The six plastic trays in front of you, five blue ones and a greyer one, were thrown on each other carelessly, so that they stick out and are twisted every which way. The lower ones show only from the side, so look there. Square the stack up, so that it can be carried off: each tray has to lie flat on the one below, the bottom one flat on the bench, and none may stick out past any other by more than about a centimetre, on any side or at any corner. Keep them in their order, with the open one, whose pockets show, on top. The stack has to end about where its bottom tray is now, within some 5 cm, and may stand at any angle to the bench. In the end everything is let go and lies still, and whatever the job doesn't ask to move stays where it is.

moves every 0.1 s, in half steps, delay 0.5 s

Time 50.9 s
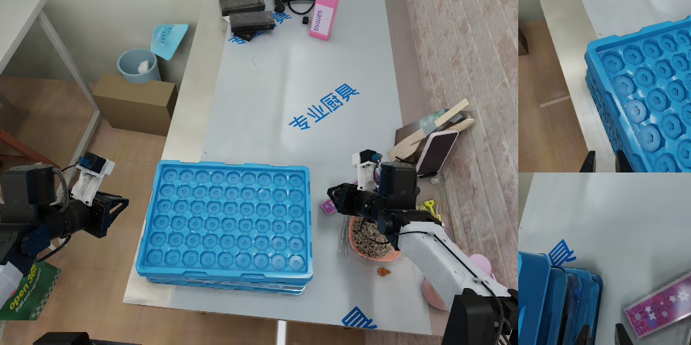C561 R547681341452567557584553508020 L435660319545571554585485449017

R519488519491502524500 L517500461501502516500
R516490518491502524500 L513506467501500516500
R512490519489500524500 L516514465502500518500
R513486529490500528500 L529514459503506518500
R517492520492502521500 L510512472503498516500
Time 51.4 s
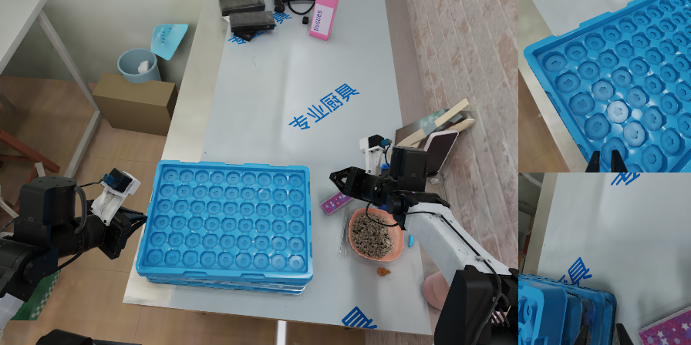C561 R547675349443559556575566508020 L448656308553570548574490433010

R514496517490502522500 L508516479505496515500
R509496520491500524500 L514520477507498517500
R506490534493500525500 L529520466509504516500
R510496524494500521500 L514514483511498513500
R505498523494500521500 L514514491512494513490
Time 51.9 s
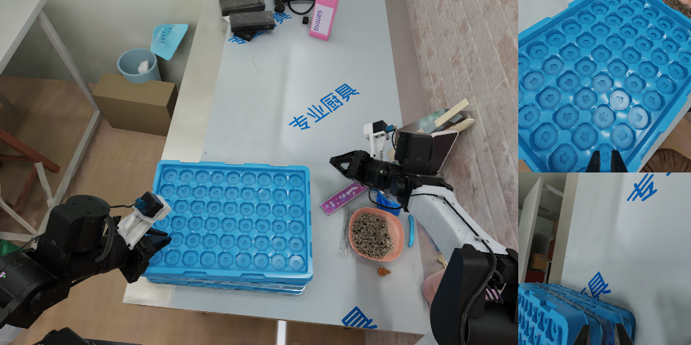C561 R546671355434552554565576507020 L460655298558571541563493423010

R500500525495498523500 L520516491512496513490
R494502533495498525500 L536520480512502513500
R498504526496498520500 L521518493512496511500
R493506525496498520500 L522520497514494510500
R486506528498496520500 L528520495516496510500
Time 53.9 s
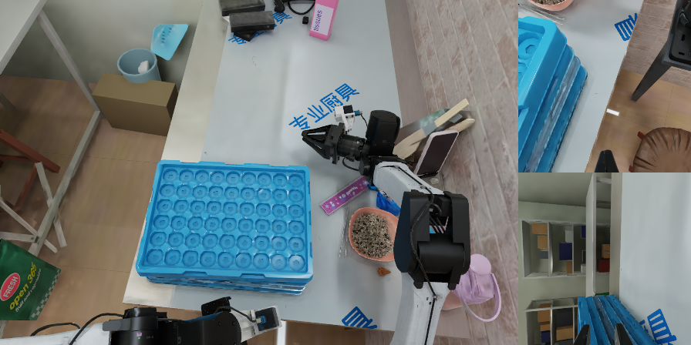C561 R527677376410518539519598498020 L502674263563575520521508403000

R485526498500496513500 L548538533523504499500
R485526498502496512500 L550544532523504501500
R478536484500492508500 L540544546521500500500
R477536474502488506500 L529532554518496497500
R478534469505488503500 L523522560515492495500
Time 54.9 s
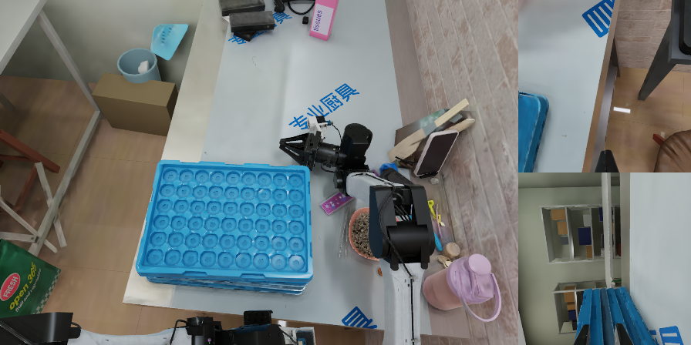C561 R513685373403505526504600497020 L518696262564575518507518402000

R502532485497496497500 L498512553511490503500
R502534485 L497512551512490505500
R502534487497498497500 L498512553511488503500
R502534487497498497500 L496510554511488503500
R507534489 L497506551509488503500
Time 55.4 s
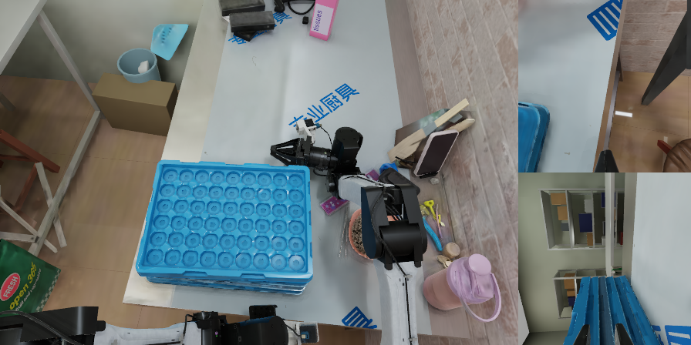C561 R509686370402504519504600498020 L520699265565574519507518402000

R513534494 L494504548510488505500
R518532497 L494504546510490505500
R518534498 L491504545510490505500
R518532498 L489506545510490505500
R519532500 L491504538510490505500
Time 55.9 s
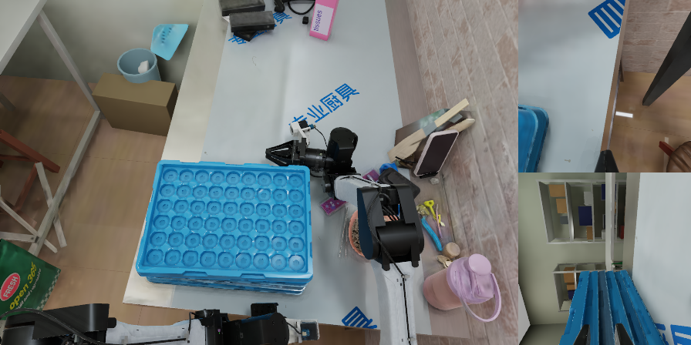C561 R506686367401504515504600498020 L521701266565574519507519402000

R519530500 L493502525508492504500
R515524500 L496502514505496503500
R511512501 L494504508
R510502505 L495504504
R508496504 L496504501
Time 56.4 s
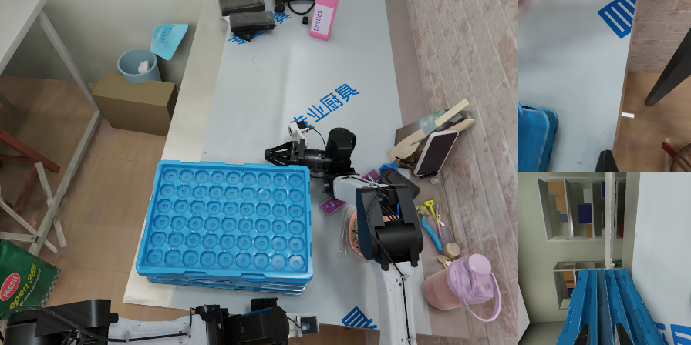C561 R505687367401505514505600499020 L520701270564574521509520403000

R503496503 L496504499
R501496502
R499496503
R499496503
R499496503
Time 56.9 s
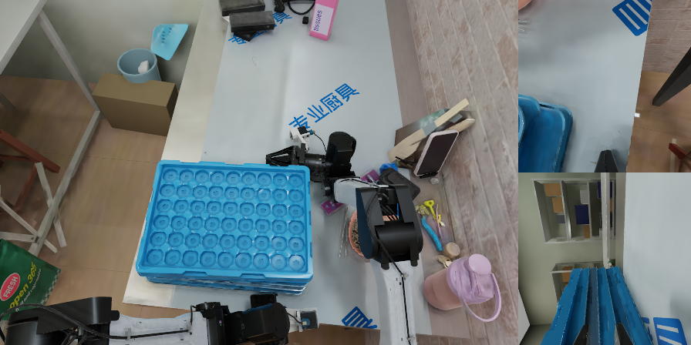C561 R507691366401506515505600496020 L520701272563574525511523403000

R499496503
R499496503
R498496501
R498496501
R498496501
R500496487503496501500 L507502515
R500494475503492501500 L517504533
R503494461503490501500 L522502535500500500540
R503488455503488501500 L527492527499502498540
R500476460505486503500 L523484520503500497529
R496478468503486501500 L513486529507494496500
R496476474503486503500 L512486532509492495500
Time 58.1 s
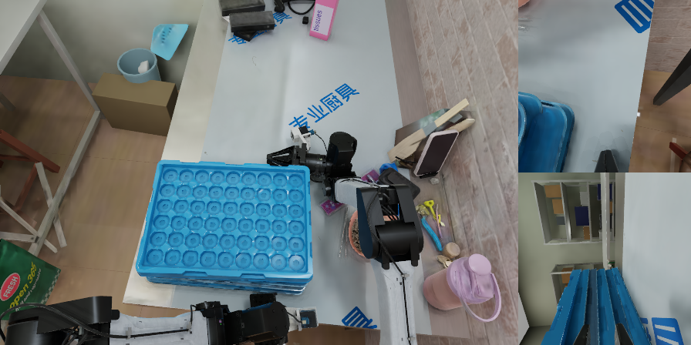C561 R507692366401506516506600496020 L520702274562574525512523403000

R494478475501486504500 L510484539511490494500
R494478473499486503500 L511484547513488494500
R493478471499486503500 L511484547513488494500
R495478472499486503500 L510484545513488494500
R496478474499486504500 L510484545513488494500
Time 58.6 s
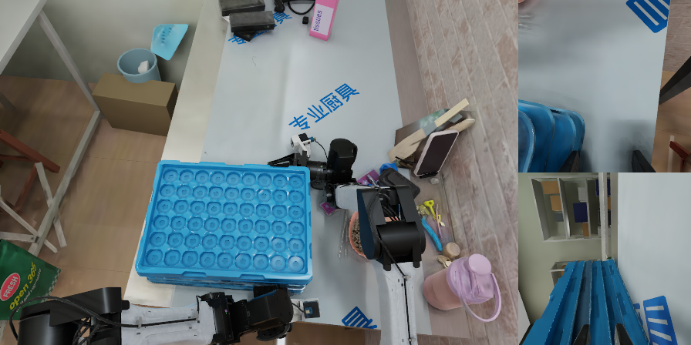C561 R508693362401507514506600496020 L522702276562575523511521403042

R497476478501488504500 L510484539511490494500
R498476482501488504500 L510486532509492495500
R499476484501490502500 L511486528507492496500
R500478487501492502500 L511486522505494496500
R501476489503492501500 L512488517505496496500
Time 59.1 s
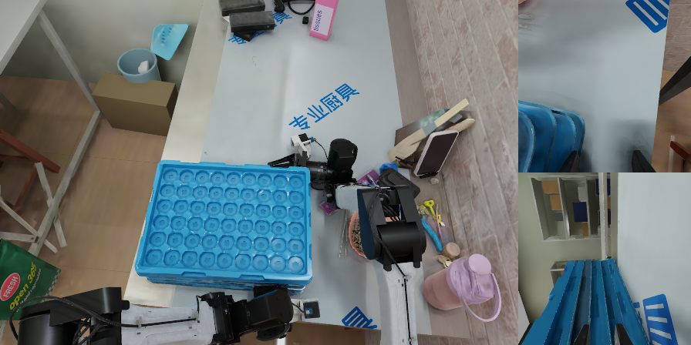C561 R508693361401507514506600496020 L522702276562575523510522403042

R501476489503492501500 L512488517505496496500
R498476488503492501500 L512488517505496496500
R496476489503492503500 L512488517505496496500
R496476489503492503500 L512488517505496496500
R496476489503492503500 L512488517505496496500
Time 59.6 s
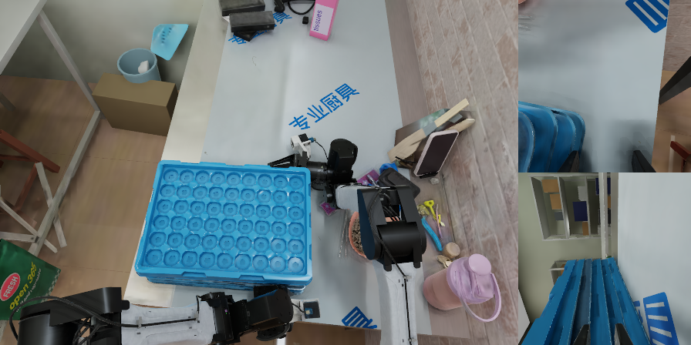C561 R508693361401507513506600496020 L522702276562575523510522403042

R499478490503492503500 L510488518505496496500
R498480492503494501500 L507488517505496496500
R499486496 L505488515503496497500
R499492498 L504490513503496497500
L504490511503496497500
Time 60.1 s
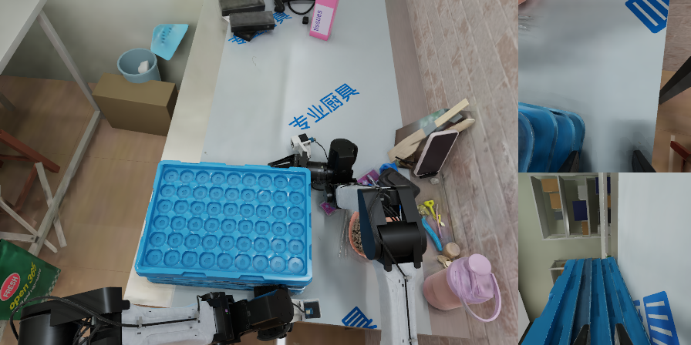C561 R508693361401506512506600496020 L522702276562575523510522403042

L504490511503496497500
L504490511503496497500
L504490511503496497500
L504492511
L504492511
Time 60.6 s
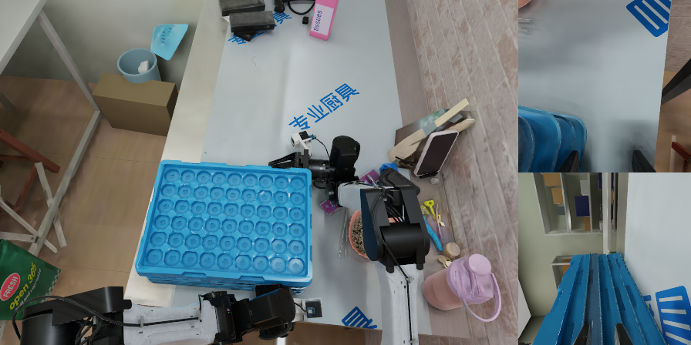C561 R508690360401505510505600497020 L523702277562575523510522403042

L504492511
L504492511
L504490511
L504490511
R500500500 L501494496502498499500
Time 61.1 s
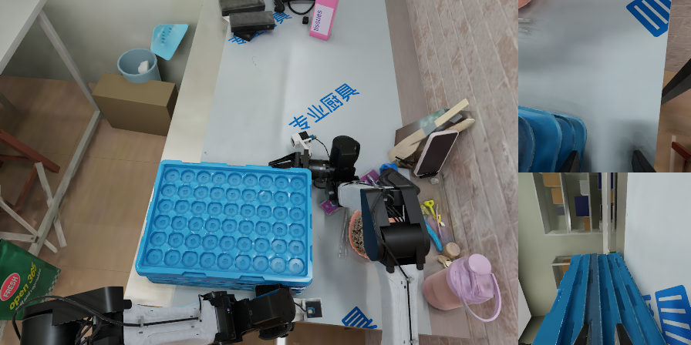C561 R508690360401506510505600497020 L523702277562575523510522403042

R500498500 L497498478500500500500
R501498502 L493484464500500500488
R499498504 L488470454501500497488
R508490533501506502500 L481450441499502496478
R519482561503512501500 L472434431495504497485
R522484569502516499500 L468454426490508503492
R533494565496518495500 L447466431482504510500
R548510558489524491500 L428476437478500515500
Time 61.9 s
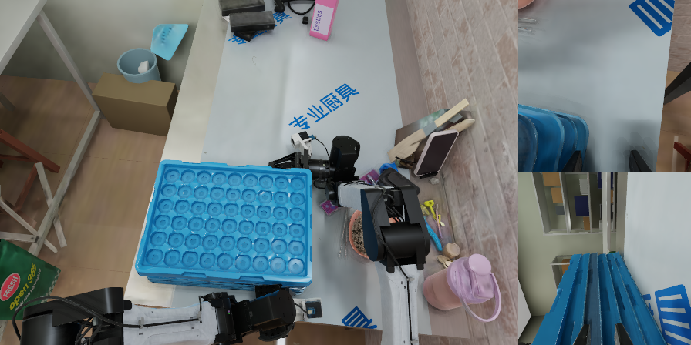C561 R508690360401506509505600497020 L522701278561574528513525404031

R550518551489524491500 L431486440476500516500
R555500550494526487500 L423476440473496513500
R557478549501526483500 L412478440469494514500
R561454546505526477500 L396470443465488515500
R566434544511528474500 L389462447462486514500
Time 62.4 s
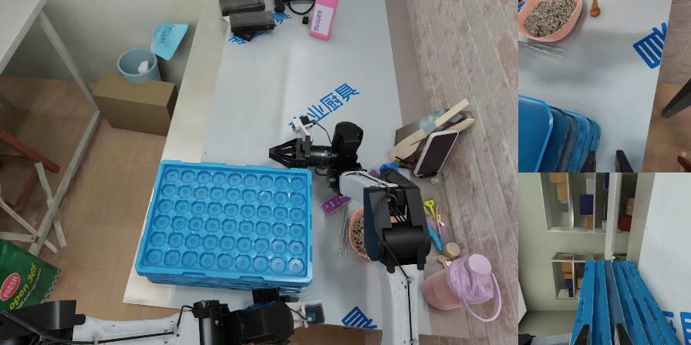C561 R509682366401505510505600503020 L520686275564569532519526405017

R563436528511526469500 L388472458461484516500
R559452515507526468500 L391484467462486518500
R552474505501522468500 L404492474464488518500
R549486495498520467500 L408492481464488513500
R547486489497520465500 L411492484464488511500
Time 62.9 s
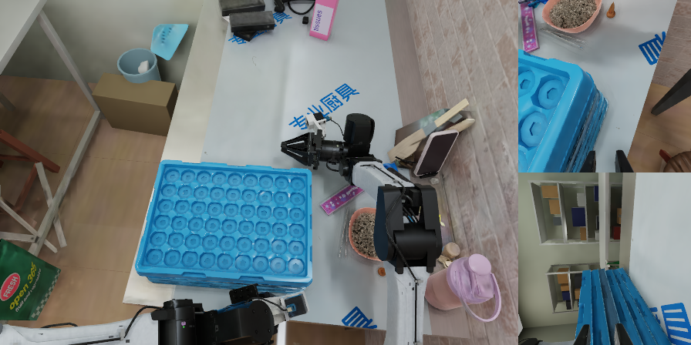C561 R518678371402512518512599500020 L509671273563570533531516406017

R549480482499520463500 L410490488463488509500
R543482491501518470500 L432498477468494510500
R543490482501516468500 L436504478467496508500
R542504474497514465500 L432510484465494509500
R545510463494516462500 L424510497463490508500
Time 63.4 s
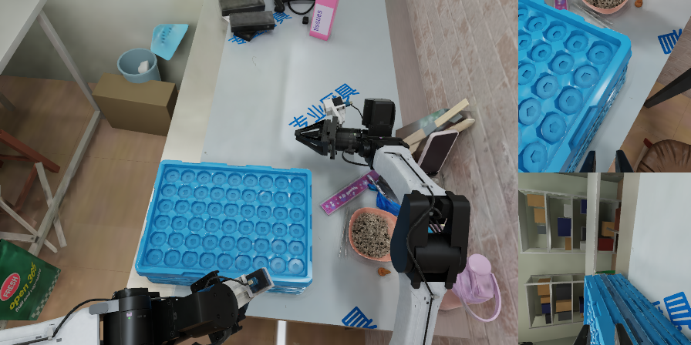C561 R526667369407527526528596503020 L491662280555576535549505413017

R541512470494514468500 L442506483468496504500
R542512466494512466500 L447508479469498501500
R545518463495512464500 L444512482467498502500
R546522452492512461500 L434510496467492502500
R542522462494512466500 L453508483471500501500
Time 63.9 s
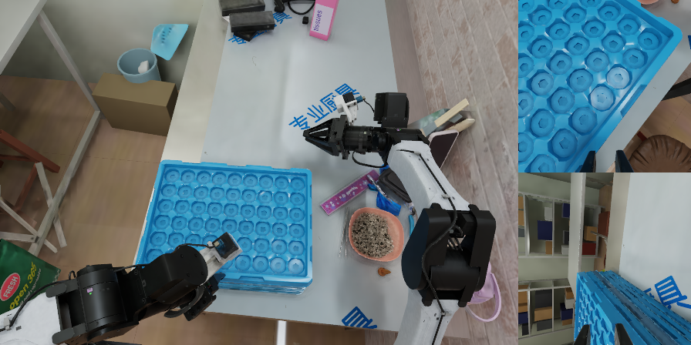C561 R529661363412538530541591505020 L479660288547580536562499421017

R543518463496512466500 L459508477470502499500
R546524458494510462500 L456510480470500497500
R546528448491510459500 L446510494467494496500
R542524460493510464500 L463512482471500494500
R543524457493510464520 L469516480469502495524
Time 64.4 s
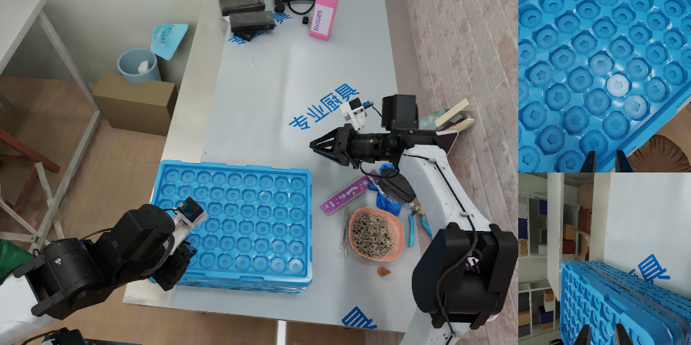C561 R532658354420551531555584504020 L466658298540584537575493434017

R544526453492508463520 L467518483468500493524
R545530444491508459511 L456514495466494492513
R541526456493508464500 L472514486470500491500
R543524455493508464518 L478512482471502488519
R542526453492506463518 L476514484471500488519
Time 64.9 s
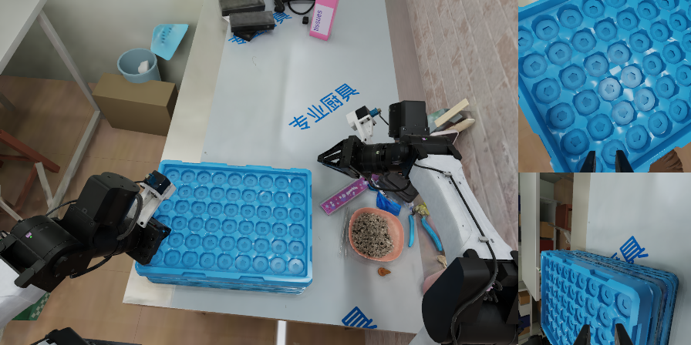C561 R536657345429563532567574503029 L453658306535586537583489446027

R543530443489506459510 L465512496471494486510
R538526453491506465500 L481512487472500486500
R539524452491506465518 L485512486474500483518
R543526451491506463518 L484510488474498483518
R544528446490506461510 L477510495473494481510
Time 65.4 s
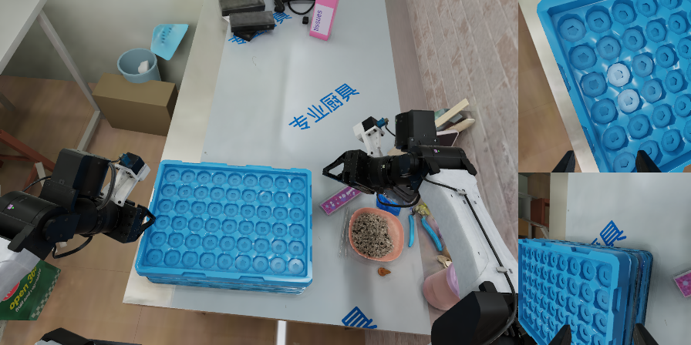C561 R541658335441574531578562502057 L440658314529589534591486460058

R539524452491506465500 L489510491476498483500
R538522461492506469519 L503510482477502480519
R536522468493506471518 L512508479479504479519
R533524473492506473510 L516506478481504479510
R531522478492506475500 L522508476481504481500
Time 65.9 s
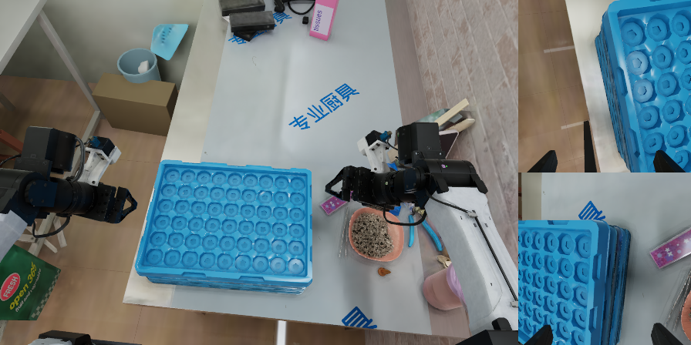C561 R545659324453583529587549502075 L425659323524592532595483475075

R530520482493506479500 L530508474481506481500
R529520485494508481500 L531506473483508480500
R527520485494508481500 L531506473483506480500
R525518486494506481500 L531506473483506480500
R525516486494506481500 L534506475483506478500
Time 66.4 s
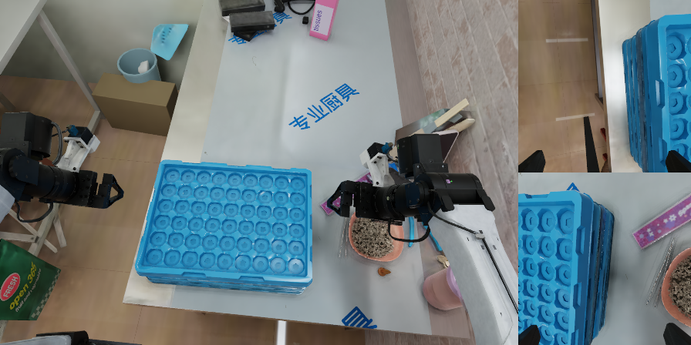C561 R547659318462588528592539502093 L417660327523593530597482484094

R524516488495506483500 L538506473485508480500
R525518492495508485500 L543506470485510480500
R522518495496508487500 L548504466485510480500
R520518498494508487500 L548504466487510479500
R519516500494508489500 L548504466487510479500
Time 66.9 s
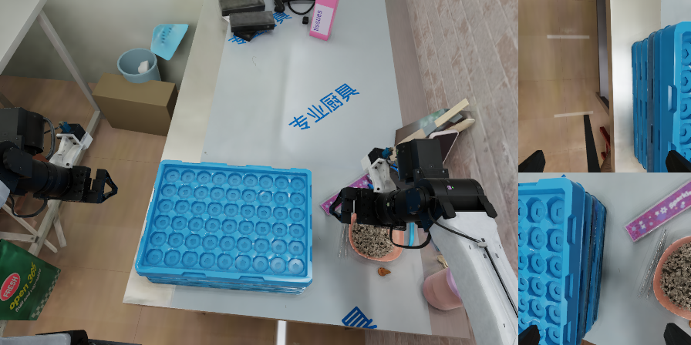C561 R549659315466590527594534502093 L413660329522593529597481488094

R520514502496508489500 L548504466487510479500
R517514501495506491500 L545504469488510481500
R513512502496506493500 L536504476491508484500
R509510501497504497500 L528504483493506490500
R504508501 L517504488496504493500
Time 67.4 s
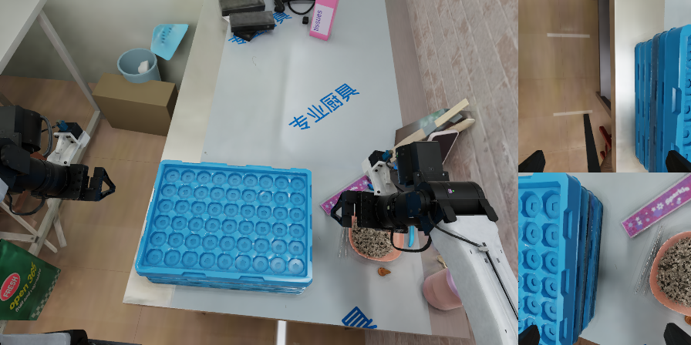C561 R549660314468591527595533502093 L413660329523593528597480488094

R500508500 L508504493
R501506502
R501504502
L497498503
L497498503
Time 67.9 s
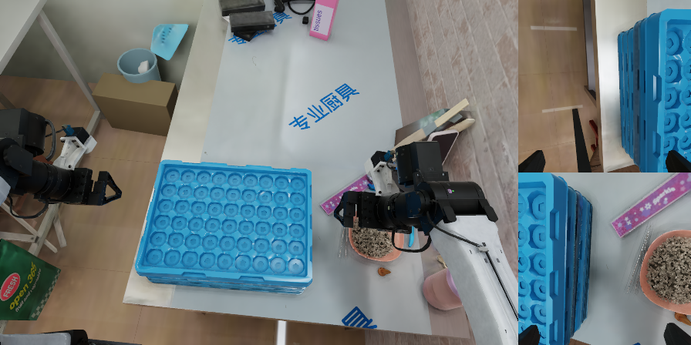C561 R552661314473592527596528500093 L418661325531593522595472486094

L497498503
L497498503
L497498503
L497498503
L497498503
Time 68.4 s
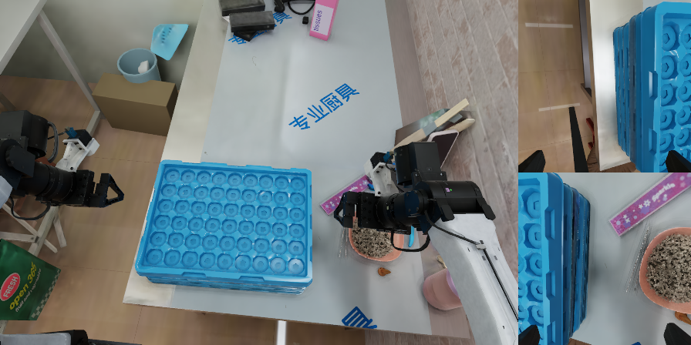C561 R552662314473593526596528499093 L419661324532592521595471486094

L497498503
L497498503
hold
hold
hold
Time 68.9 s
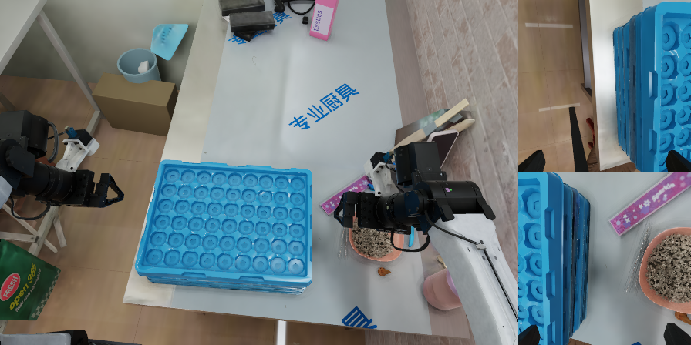C561 R552662314473593526596528499093 L419661324532592521595471486094

hold
hold
hold
hold
hold
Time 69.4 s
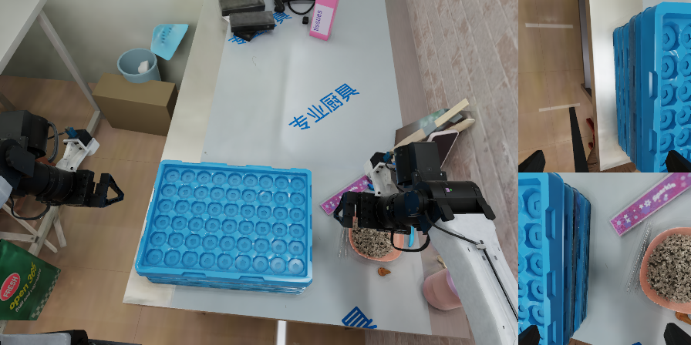C561 R551662314473593526596529499093 L419661325532592521595471486094

done
